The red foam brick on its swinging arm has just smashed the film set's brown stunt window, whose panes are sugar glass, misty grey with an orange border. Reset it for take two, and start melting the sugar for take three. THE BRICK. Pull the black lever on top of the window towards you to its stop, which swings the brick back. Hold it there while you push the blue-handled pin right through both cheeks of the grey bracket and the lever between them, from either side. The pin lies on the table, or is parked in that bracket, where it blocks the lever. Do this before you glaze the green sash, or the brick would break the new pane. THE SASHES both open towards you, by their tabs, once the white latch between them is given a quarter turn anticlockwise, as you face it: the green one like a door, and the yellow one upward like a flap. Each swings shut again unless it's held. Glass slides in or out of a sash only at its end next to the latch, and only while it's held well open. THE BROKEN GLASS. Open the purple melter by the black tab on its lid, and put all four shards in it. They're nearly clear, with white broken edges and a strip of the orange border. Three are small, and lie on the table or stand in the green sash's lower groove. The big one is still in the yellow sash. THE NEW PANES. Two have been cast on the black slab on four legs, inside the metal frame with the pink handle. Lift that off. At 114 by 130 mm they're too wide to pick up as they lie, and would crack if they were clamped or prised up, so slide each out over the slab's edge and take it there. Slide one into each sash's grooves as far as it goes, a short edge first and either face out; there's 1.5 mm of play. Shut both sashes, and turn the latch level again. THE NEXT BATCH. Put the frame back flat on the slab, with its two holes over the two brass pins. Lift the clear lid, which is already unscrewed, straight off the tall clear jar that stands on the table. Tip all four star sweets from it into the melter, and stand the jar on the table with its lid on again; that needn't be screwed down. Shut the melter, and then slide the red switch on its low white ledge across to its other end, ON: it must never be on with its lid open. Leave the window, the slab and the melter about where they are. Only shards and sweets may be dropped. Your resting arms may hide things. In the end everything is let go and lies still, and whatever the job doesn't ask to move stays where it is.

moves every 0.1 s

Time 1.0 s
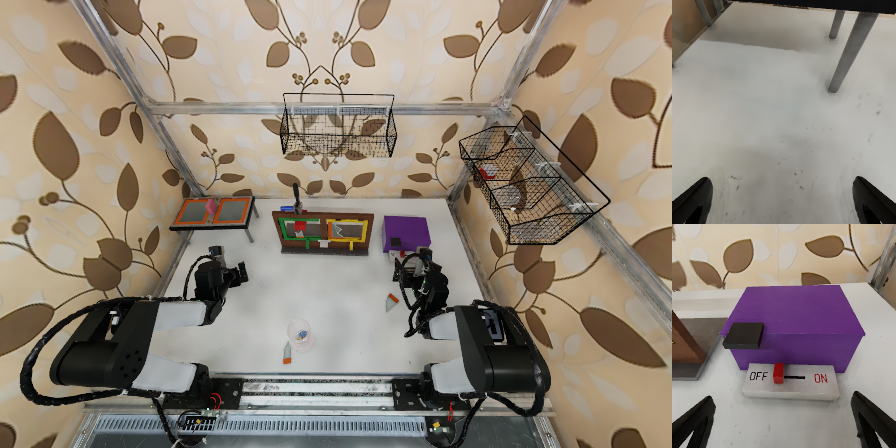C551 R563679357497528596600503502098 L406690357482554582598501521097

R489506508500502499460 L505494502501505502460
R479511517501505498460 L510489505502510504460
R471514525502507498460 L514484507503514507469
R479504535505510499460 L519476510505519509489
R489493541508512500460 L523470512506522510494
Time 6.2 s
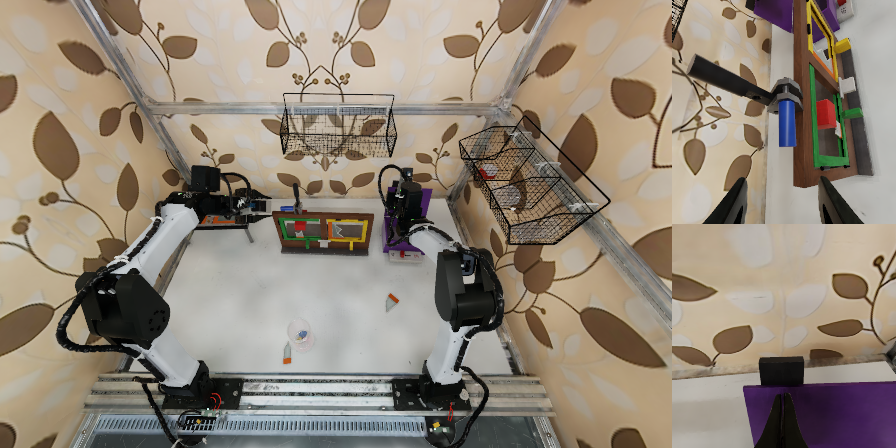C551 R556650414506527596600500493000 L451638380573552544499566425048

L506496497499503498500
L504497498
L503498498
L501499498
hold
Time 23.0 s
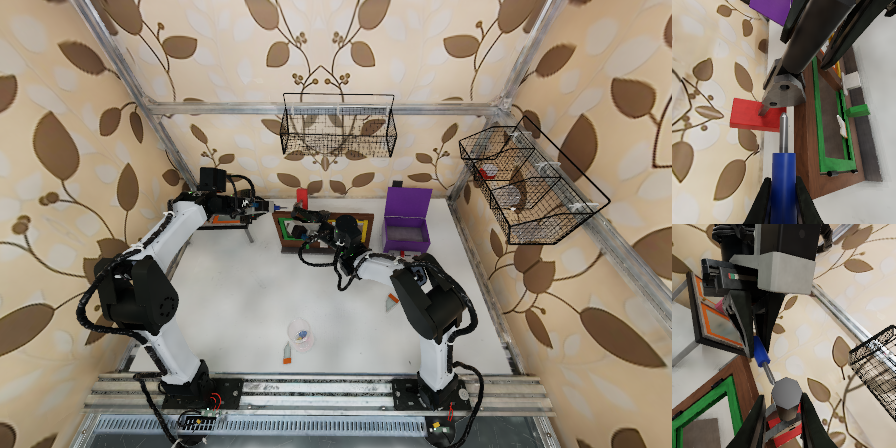C551 R468638374417489555541421545024 L452645385575551541499564423015

R498507499 L501496497
R498507499 L502493498
R498506499 L502493498
R498507499 L501494498
R498507498 L501495498
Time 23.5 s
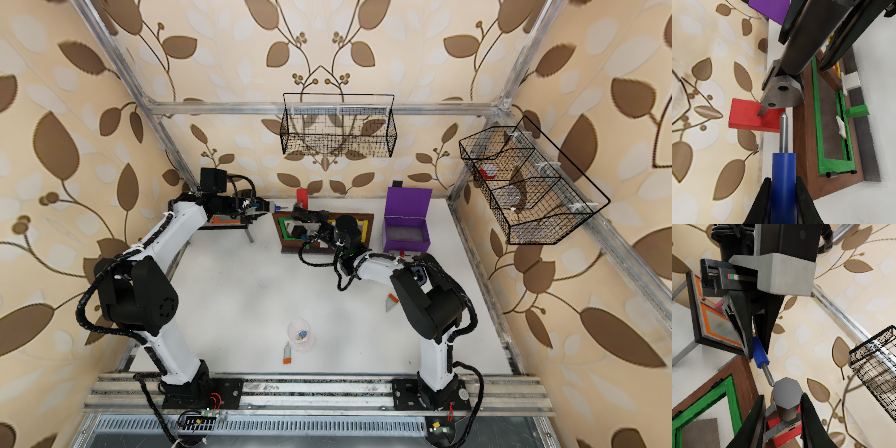C551 R468638374417489555541420545024 L452645384575552541499564423015

R498507498 L500495498
R498507499 L500495498
R498507499 L500495498
R498507498 L500495498
R498507499 L500495498
R498507498 L501496498
R498506498 L500497499
R498507499
R498507499
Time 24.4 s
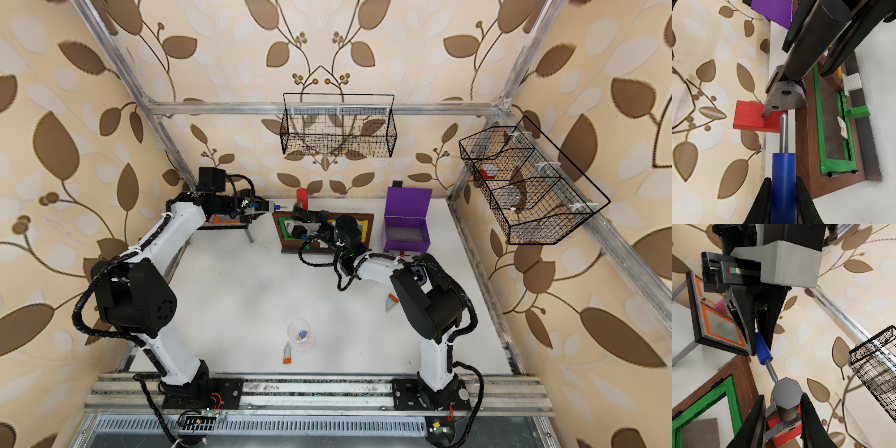C551 R468638374417489555541420545024 L452643384575551542499565424015

R498507499
R498507498 L503501499
R498506499 L506500499
R498506499 L507500498
R498507499 L508498498
R498507499 L507498498
R498507499 L506498499
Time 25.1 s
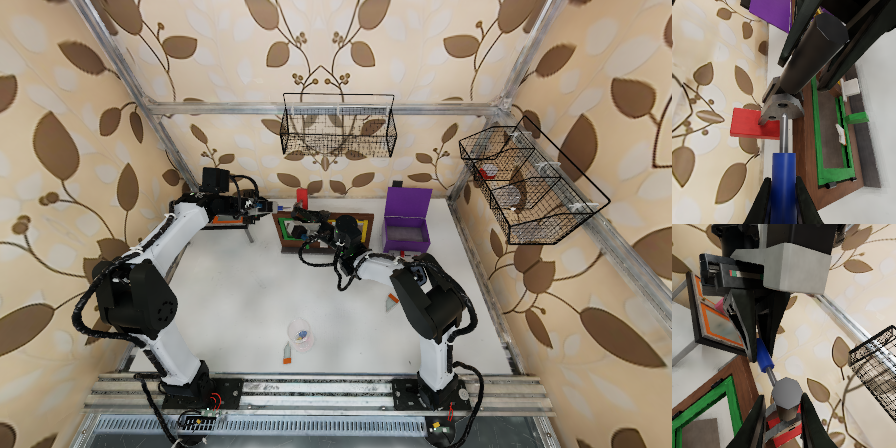C551 R468638374417489555541420545024 L455643383575551542498565424015

R498507499 L503499500
R498506498 L501499500
R498506499
R498506499
R498506499
R498506499
R498506499
R498506499
R499506499
R499506499
R499506499
R499506499
R499506499
R499506499
R499506499
R499505499
R499505499
R499505499
R499505499
R499505499
R499505499
R499504499
R499504499 L501501501
R499504499 L502502502
R499503499 L502502502
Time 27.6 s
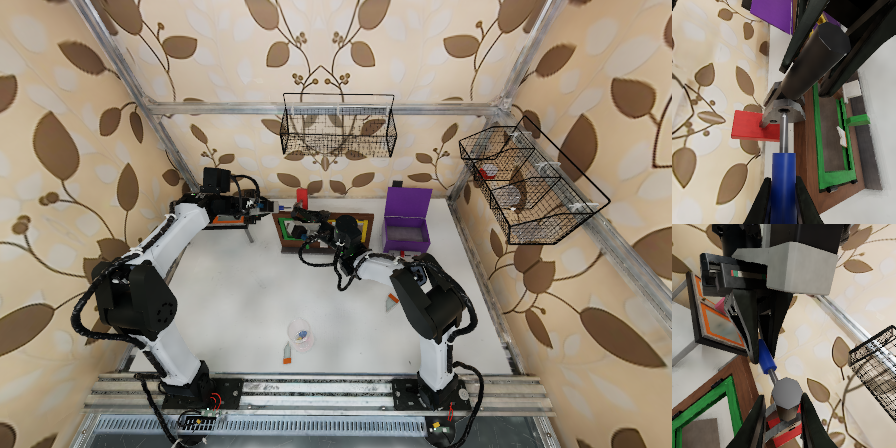C551 R468638374417489555541420545024 L455643383575551542499565424015

R499504499 L501502502
R499504499 L501502501
R499503499 L501502501
R499504499 L501502501
R499504499 L501502501
R499503499 L501502501
R499504499 L501502501
R499503499 L501502501
R499503499 L500502501
R499503499 L500502502
R499504499 L500502502
R499503499 L500502501
R499503499 L500502501
R499504499 L500502502
R499503499 L500502501
R499503499 L500502501
R499503499 L500502501
R499503499 L500502501
R499503499 L500502501
R499503499 L500502501
R499503499 L500502501
R499503499 L500502501
R499503499 L500502501
R499503499 L500502501
R499503499 L502502501
R499503499 L503502502
R499503499 L506503501
R499503499 L507503501
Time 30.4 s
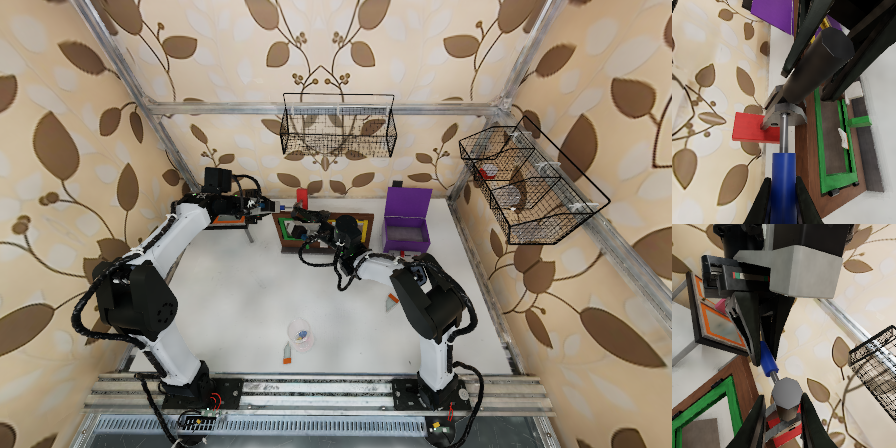C551 R468638374417489555541420545024 L456643383574551543499565424015

R499503499 L510503501
R499503499 L512502500
R499503499 L512501500
R499503499 L512501500
R499504499 L511500500
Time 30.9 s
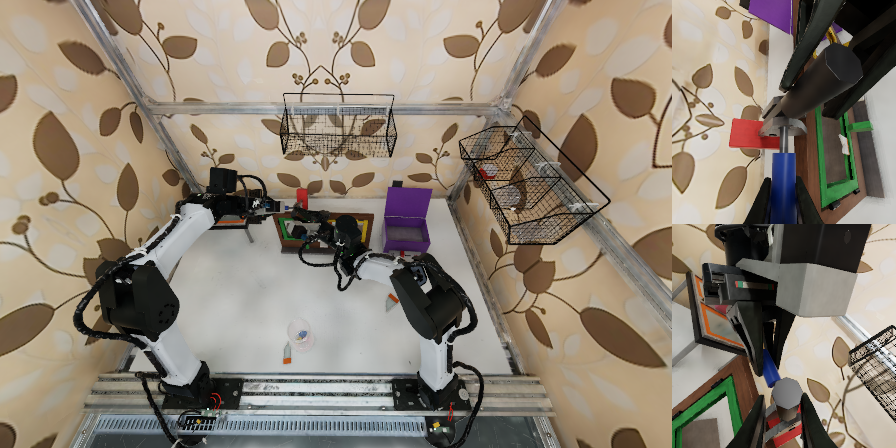C551 R468638374417489555541420545024 L459643383573552543499565424015

R499503499 L510501500
R499503499 L511500500
R499503499 L511500500
R499503499 L510500500
R499503499 L511500500
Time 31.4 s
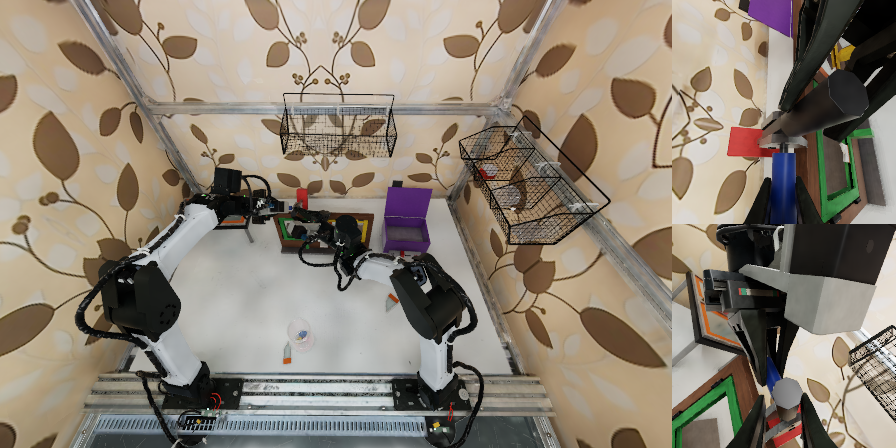C551 R468638374417489555541420545024 L462643383573553543499565424015

R499503499 L511500500
R499504499 L510501500
R499504499 L508501501
R499503499 L507501500
R499503499 L507501500
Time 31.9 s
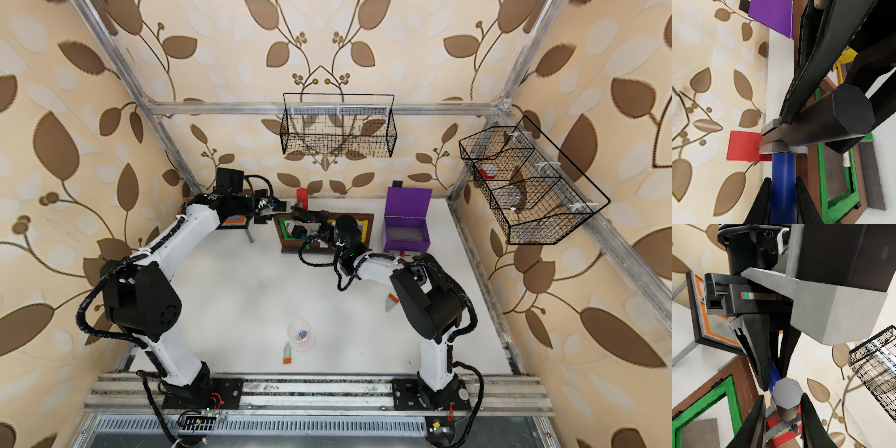C551 R468638374417489555541420545024 L463643383573553543499564423014

R499503499 L506501500
R499503499 L507501500
R499503499 L507501500
R499503499 L507501500
R499503499 L507501500
R499503499 L507501500
R499503499 L506500500
R499503499 L500500500500500500490
R499503499
R499503499
R499503499
R499503499499499500523
R499502499499499500523
R501499502500501500512
R504493505502503501500
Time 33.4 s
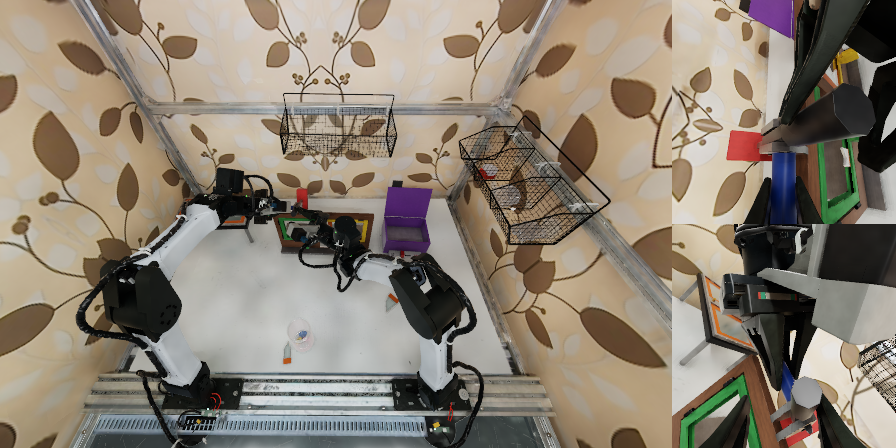C551 R466640372416491553538421548047 L463643383573553543499564423014

R516495497502503501500 L500500500500500500532
R528497488501503501500 L500500500500500500532
R528497489501503501500 L500500500500500500525
R525497491498504503500 L497502500
R524481499500509508500 L496502500
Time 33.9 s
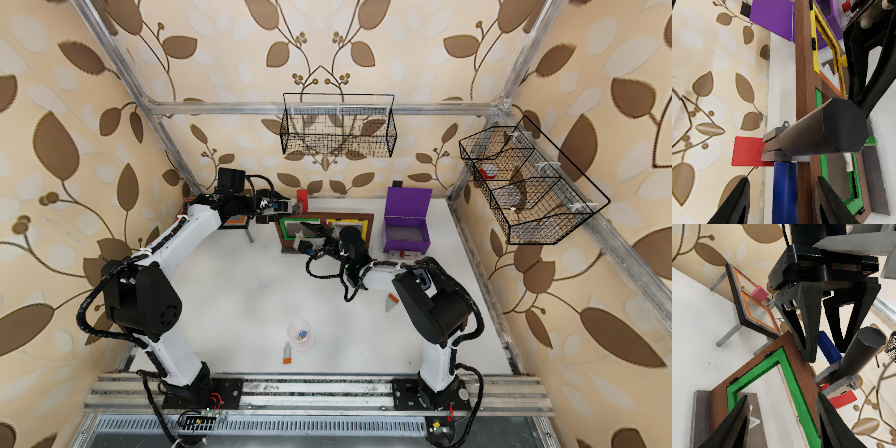C551 R471653366414503551532424557047 L464643383574552543499565424045

R521469506498515513500 L482498496
R516462511497520516500 L468494493
R513452514501519516500 L470494492
R513455517500521516500 L466492486497497499500
R516460520497524517500 L468488480497495498500
